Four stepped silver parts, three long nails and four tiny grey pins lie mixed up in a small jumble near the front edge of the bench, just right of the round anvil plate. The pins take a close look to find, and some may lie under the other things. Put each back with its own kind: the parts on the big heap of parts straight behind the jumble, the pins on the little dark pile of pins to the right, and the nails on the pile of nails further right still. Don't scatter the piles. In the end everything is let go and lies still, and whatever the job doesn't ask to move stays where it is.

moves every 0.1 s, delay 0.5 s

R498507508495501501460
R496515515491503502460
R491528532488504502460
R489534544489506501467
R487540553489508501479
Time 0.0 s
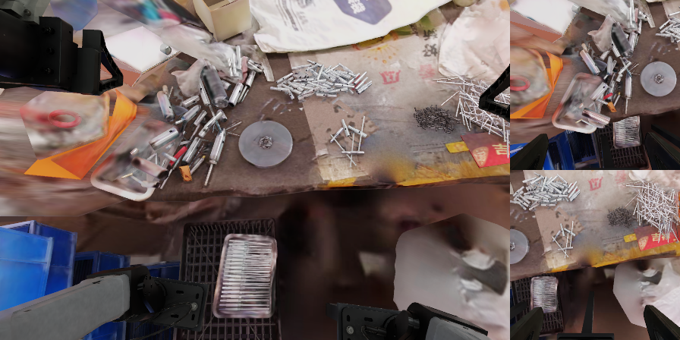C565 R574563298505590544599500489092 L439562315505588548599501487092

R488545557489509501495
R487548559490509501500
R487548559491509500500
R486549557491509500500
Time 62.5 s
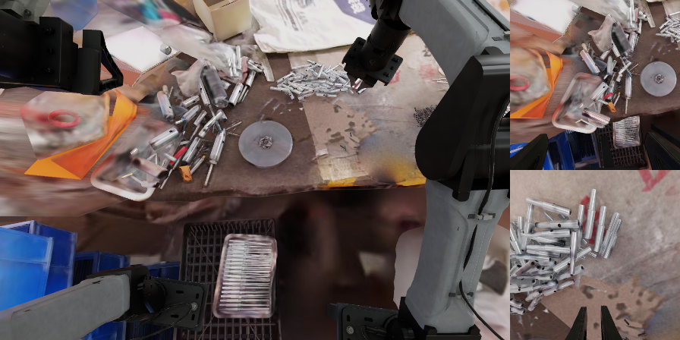C565 R553620356498599514585509449014 L439562315505588548599501487092

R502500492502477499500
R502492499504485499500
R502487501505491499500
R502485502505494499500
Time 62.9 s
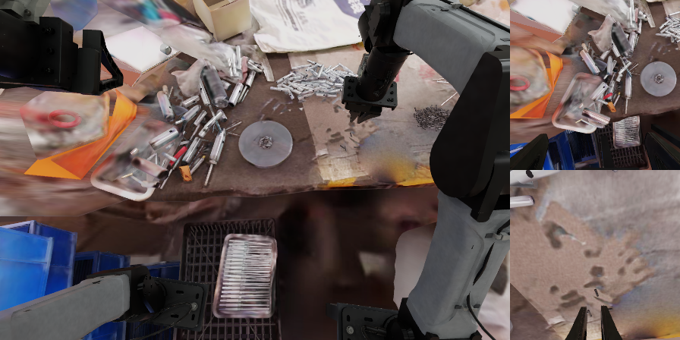C565 R551628338499600495599500484014 L439562315505588548599501487092

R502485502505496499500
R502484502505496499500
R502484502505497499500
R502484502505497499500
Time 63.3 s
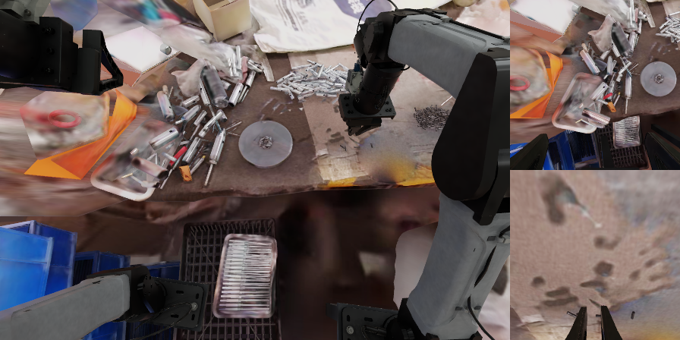C565 R551632334499600491600501504014 L439562315505588548599501487092

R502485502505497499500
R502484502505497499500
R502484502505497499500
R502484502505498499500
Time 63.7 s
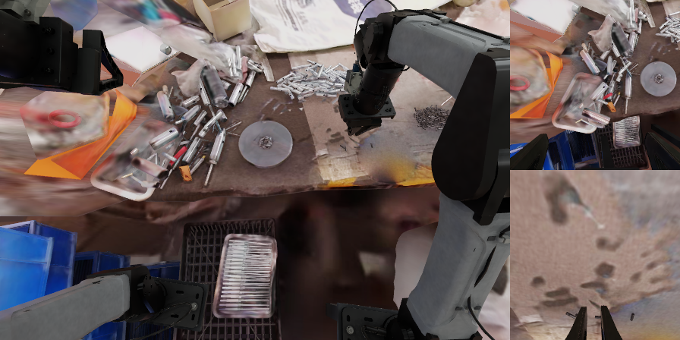C565 R550633334499600491600501506014 L439562315505588548599501487092

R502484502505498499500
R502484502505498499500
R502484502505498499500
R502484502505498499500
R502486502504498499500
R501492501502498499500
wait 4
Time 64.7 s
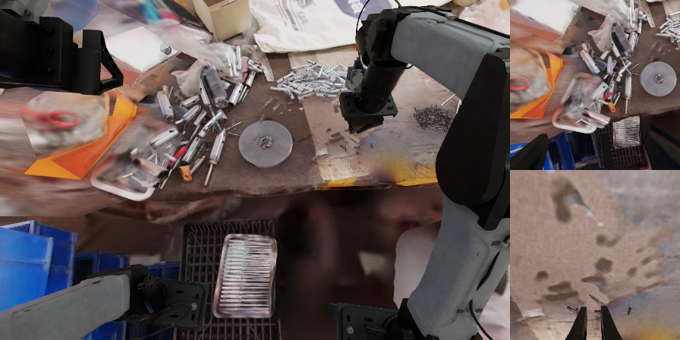C565 R551629334500600495600500507014 L439562315505588548599501487092

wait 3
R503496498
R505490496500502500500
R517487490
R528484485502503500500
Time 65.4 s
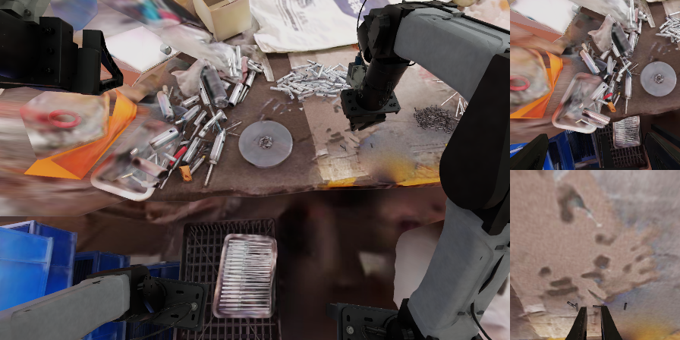C565 R551628334501600496600500509014 L439562315505588548599501487092

R531492483
R530503484
R519512490
R511514494
R506507498
R505503500
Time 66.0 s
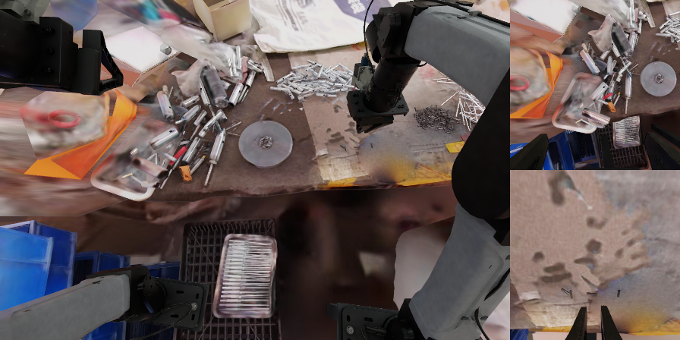C565 R556625329501600496600500507014 L439562315505588548599501487092

R505501500
R505500501
R505501500
R505500500
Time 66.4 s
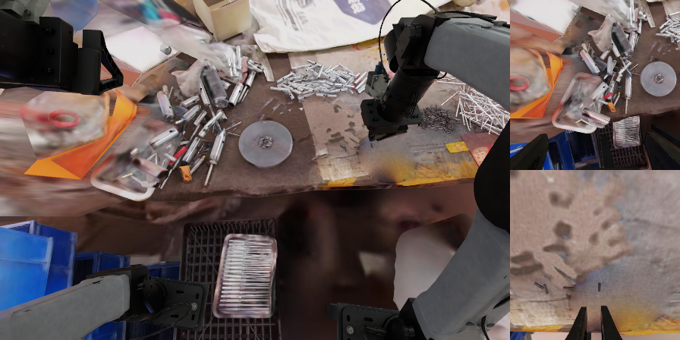C565 R560628327501600495600500507014 L439562315505588548599501487092

R505500500
R505500501
R505500501
R505500501
R505500501
R505500501
R504500501
R502500500
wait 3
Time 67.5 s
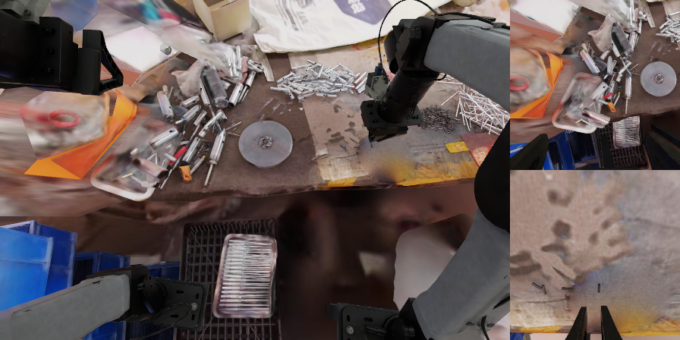C565 R560629327501600495600500508014 L439562315505588548599501487092

hold
R501505500
R502510500
R502514499
R501517498
R500519497497500500500
R499521496496500501500
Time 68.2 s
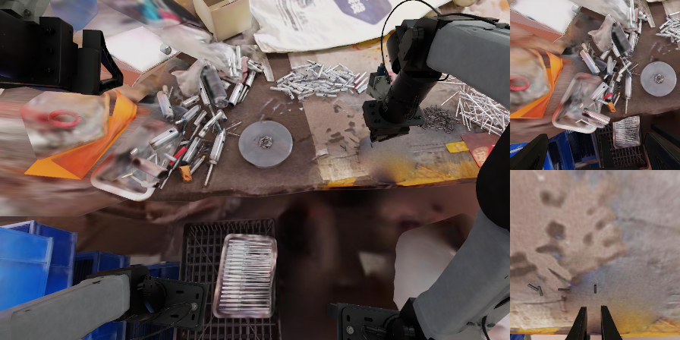C565 R561629327501600496600500507014 L439562315505588548599501487092

R499523495494500501500
R499525493492500501500
R499527491491500501500
R499527491492500501500
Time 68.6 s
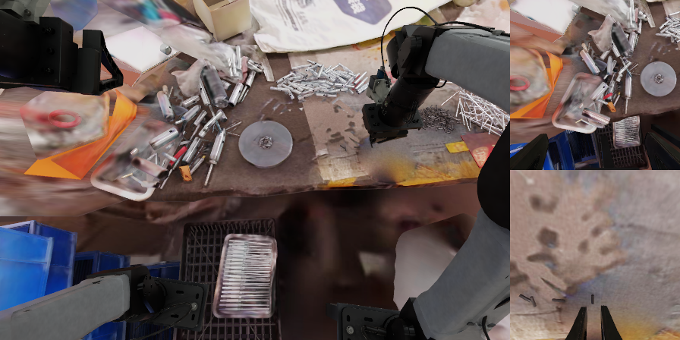C565 R562632327501600498600499506014 L439562315505588548599501487092

R499525492492500501500
R499528490491500501500
R499529490491500501486
R499529490491500501485
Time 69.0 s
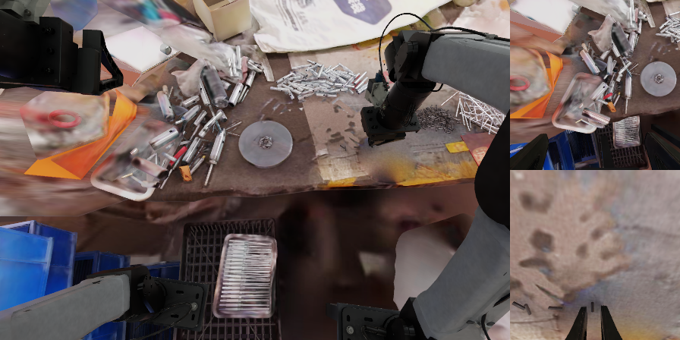C565 R562635327501600497600500506014 L439562315505588548599501487092

R499528489490500501500
R498527490491500501500
R498527490491500501500
R498527490491500501499
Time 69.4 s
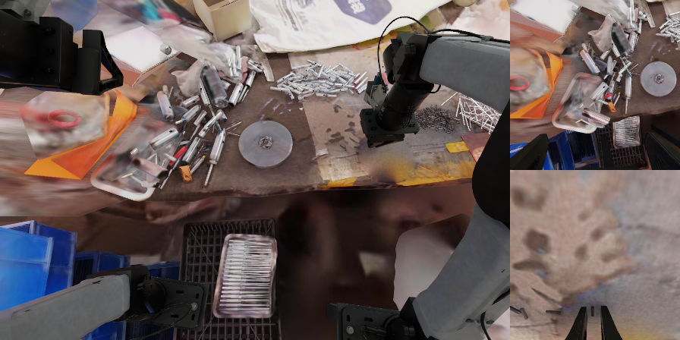C565 R562635327501600496600499506002 L439562315505588548599501487092

R498527490491500501499
R498527490491500501499
R498527490491500501499
R498527490491500501499
R498508495495500501499
R499489500500500501499
R499483501
R499477503
R508468512504498500499
R516462519505496500499
R535467527506489500499
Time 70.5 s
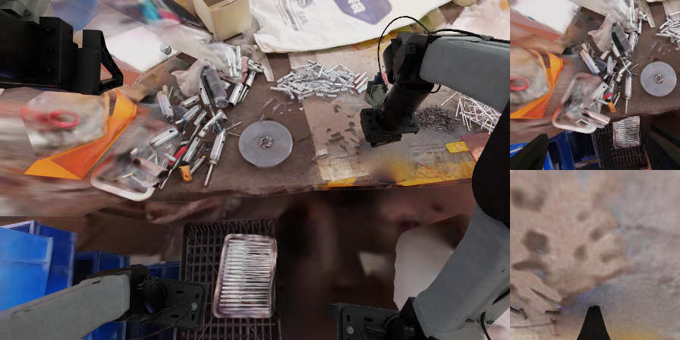C565 R562635327501600496600499506001 L439562315505588548599501487092

R548475532506483500499
R557491532504476499499
R558508530500470498499
R555522527498466498499
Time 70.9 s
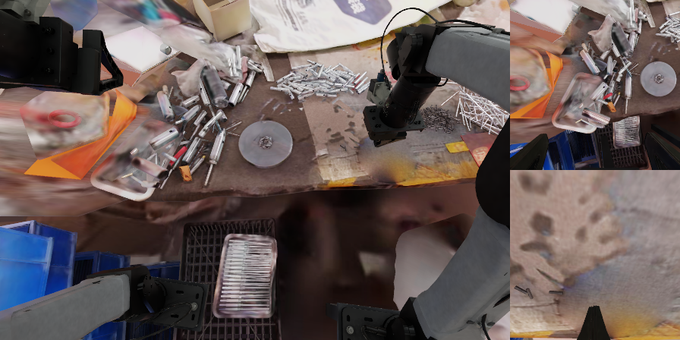C565 R564628326501600494600500507001 L439562315505588548599501487092

R552526527498464498499
R543529522498465498499
R534531518498466498499
R520531510497472499499
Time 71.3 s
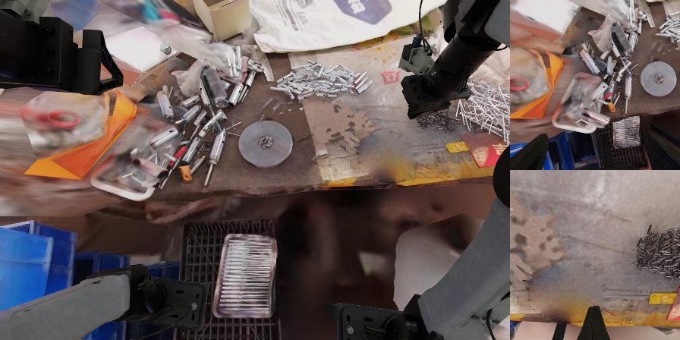C565 R580619335502600503598497519001 L439562315505588548599501487092

R510530506497477500499
R504523504498485500499
R501517503498491500499
R499515501497495501514
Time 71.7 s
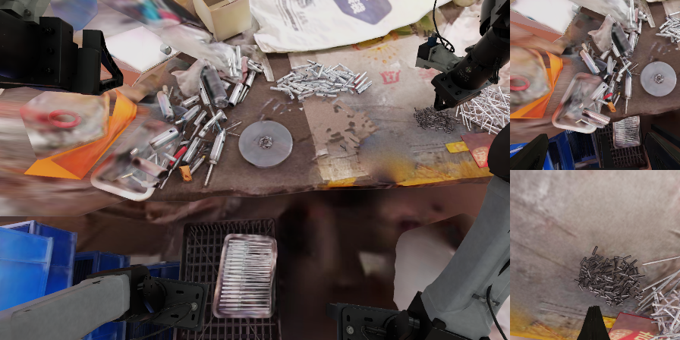C565 R597624343504600504588494548001 L439562315505588548599501487092

R499515500497497501508
R496501502499498501500
R492488504501497500500
R480479500501494500509
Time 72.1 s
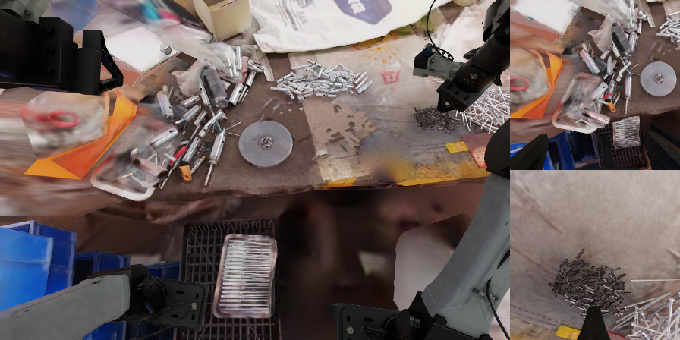C565 R602628345505600505575493565001 L439562315505588548599501487092

R471470496501491499509
R450469487500483500500
R434474480499477500500
R426488474496472501500
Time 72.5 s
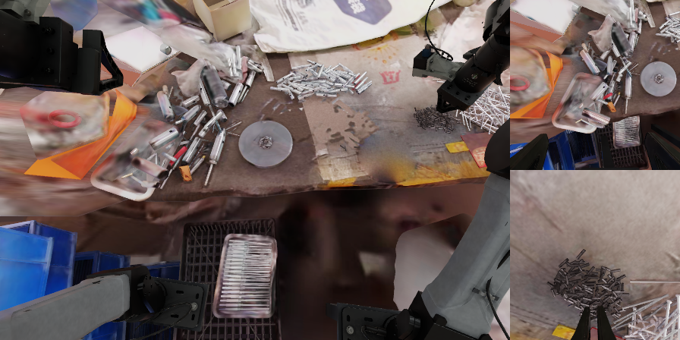C565 R602628344505600505574493567008 L439562315505588548599501487092

R425498474496469501500
R429507474495468501500
R432512474495468501500
R443517479496471500500
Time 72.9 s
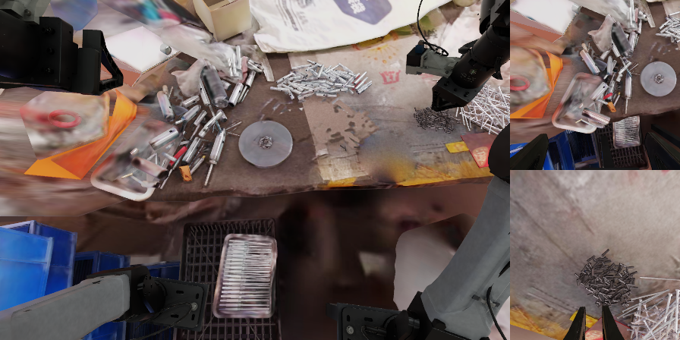C565 R589620339504600504565494576016 L439562315505588548599501487092

R453520482496473500500
R471519488497480500500
R483518492498486500500
R492510496499492501500
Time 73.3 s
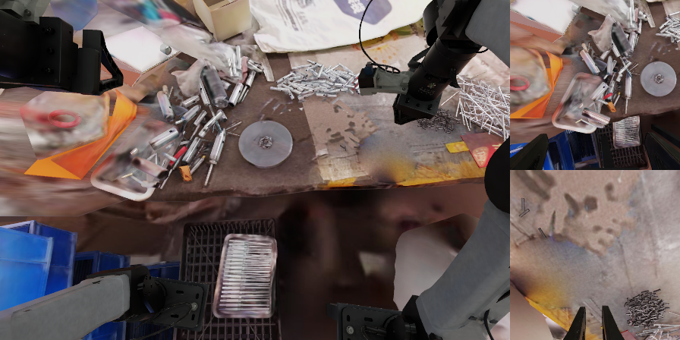C565 R566621330503600501536498593016 L439562315505588548599501487092

R494504497499495501500
R494501499500496501500
R494500499
R494500499
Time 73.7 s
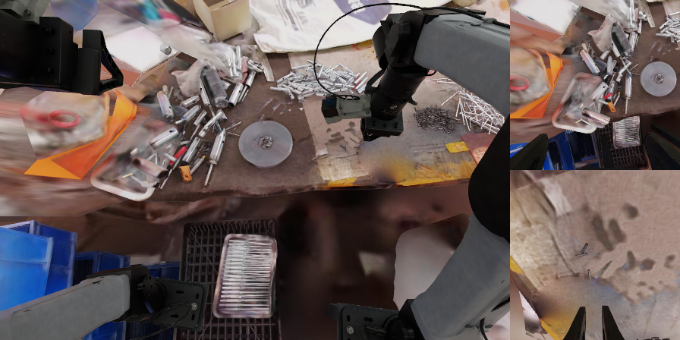C565 R555627326503600498516501599016 L439562315505588548599501487092

R494499499
R494499500
R494499500
R494499500
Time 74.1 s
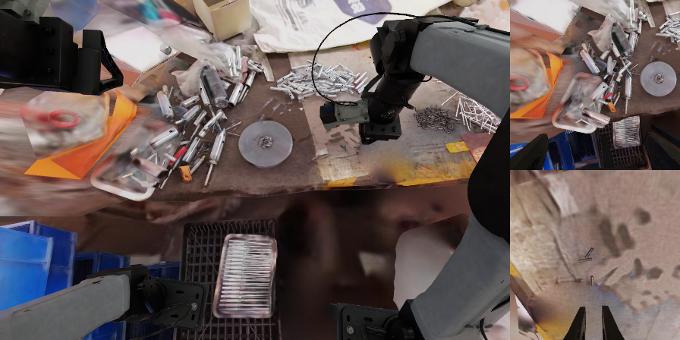C565 R555629325503600498511502599016 L439562315505588548599501487092

R494499500
R494499500
R495499500
R496499500
R497499500
R497499500
R497499500
R498499500
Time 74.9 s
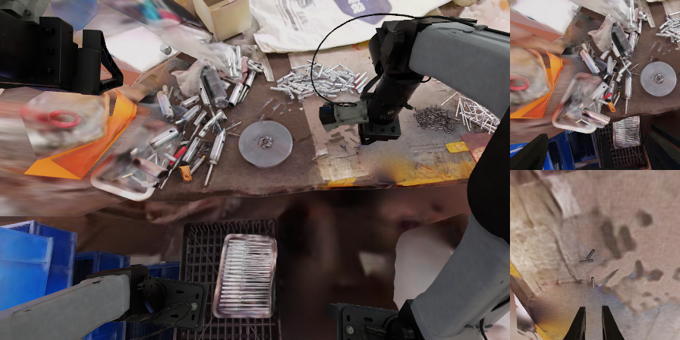C565 R554628325503600498510502599016 L439562315505588548599501487092

hold
hold
hold
R498505500
R496510500
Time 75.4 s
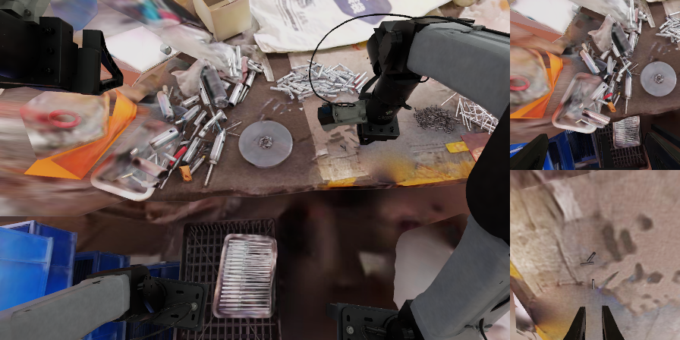C565 R554628325503600498510502600016 L439562315505588548599501487092

R496516499
R496519497
R498521496497501500500
R499523494496501499500
R500525493494501499500
R500527491492502499500
R501528491491502499500
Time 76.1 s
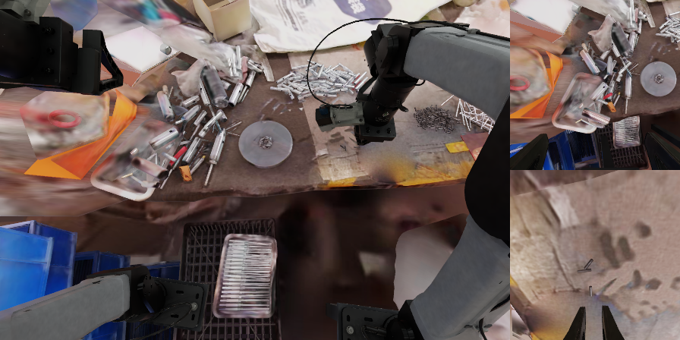C565 R552631326502600500509499600016 L439562315505588548599501487092

R501530491491502499500
R501529491491502499500
R501527491492502499500
R501527491492502499483
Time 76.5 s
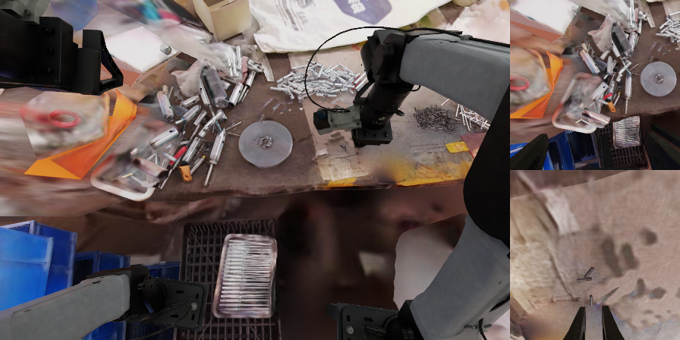C565 R552633325502600500508500600016 L439562315505588548599501487092

R501527490492502499483
R501527489491502499500
R501527488491502499500
R501527489491502499500
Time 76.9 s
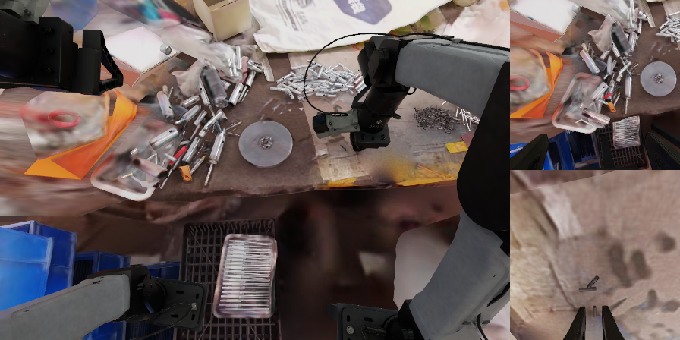C565 R552635325502600498508502600016 L439562315505588548599501487092

R501527489491502499500
R501527489491502499499
R501527489491502499499
R501527489491502499499
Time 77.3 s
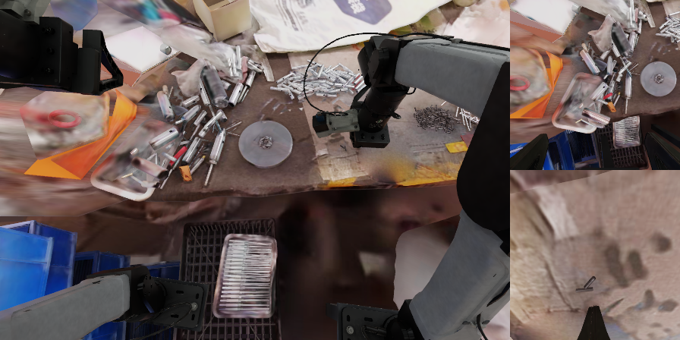C565 R552635325502600498508501600001 L439562315505588548599501487092

R501527489491502499499
R501508494496502500499
R501490499500502500499
R501483500
R501477502
R513469513505502500499
R525466519505503500499
R548471527506505499499
R568479533506506499499
R579493533505507499499
R581510531501506499499
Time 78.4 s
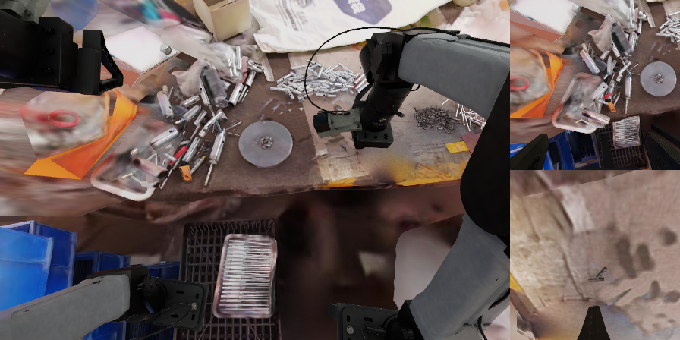C565 R552631323502600496508504600001 L439562315505588548599501487092

R576524527499506499499
R573528527499506499499
R562531522499506499499
R552534518499506499499
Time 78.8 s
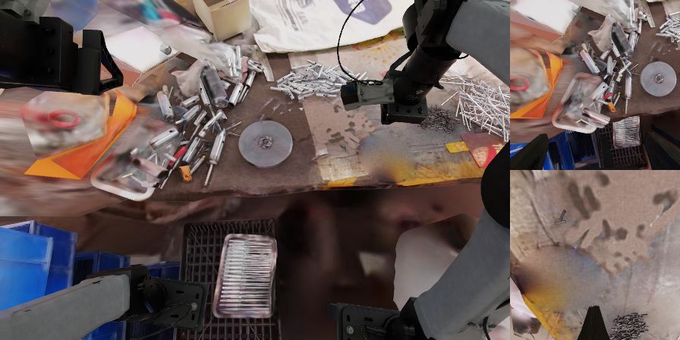C565 R567619332503600505515494599001 L439562315505588548599501487092

R534535509498505500499
R522535504497504501499
R513528500497503501499
R510521502
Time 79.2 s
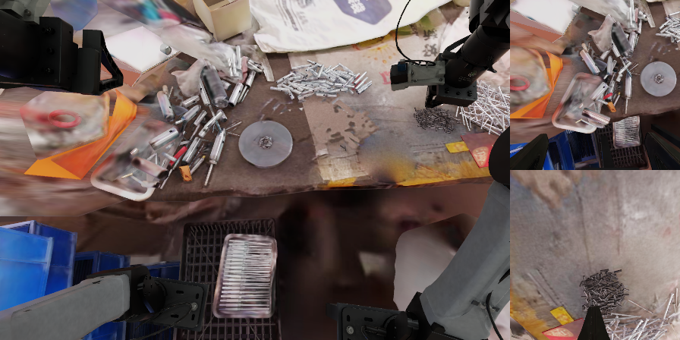C565 R595622343505599509525490596001 L439562315505588548599501487092

R508517500498502501514
R507516500498502501508
R504502502500501500500
R501489505502500499500
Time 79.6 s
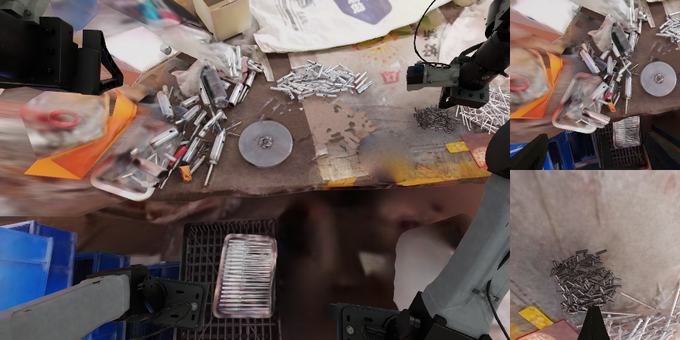C565 R602627345505600508529491595001 L439562315505588548599501487092

R488481500502501499509
R477475496501502500509
R455476487499504501505
R440480482498507502500
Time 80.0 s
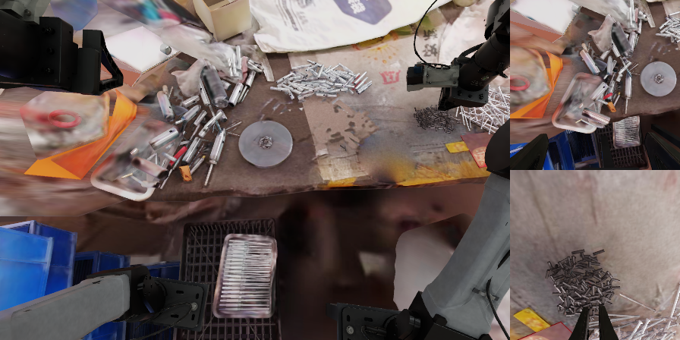C565 R602628345506599509529490595008 L439562315505588548599501487092

R433490477497509503500
R433498477496512503500
R435505477495514503500
R436508477495515502500
